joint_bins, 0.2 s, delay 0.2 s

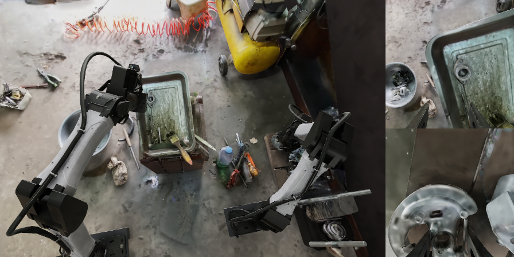R joints -41 145 69 -4 9 35, 287 -565 143, 4 -23 -97, -97 -23 2, 42. L joints -28 120 109 -50 -8 -7, 474 71 483, 50 -10 -86, -30 -95 -6, 50. Camera 109 -66 1156, 31 -6 -95, -18 -98 0

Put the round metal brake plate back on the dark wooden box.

128 129 128 127 127 128 0 127 136 132 132 127 126 136
